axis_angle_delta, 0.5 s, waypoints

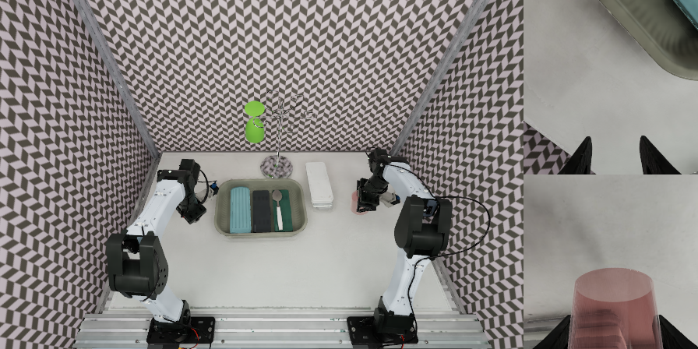R 415 -320 76, 8 12 -99, -98 21 -5, 68. L 327 303 129, 13 9 -99, -69 -71 -15, 42. Camera -117 57 897, 63 0 -77, 0 -100 0

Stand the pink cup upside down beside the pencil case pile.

right position: 1.7 2.0 -2.1; rotation: 0.98 -0.04 -0.20 18.0; gripper: 6.0
left position: 0.0 0.0 0.0; gripper: 4.1
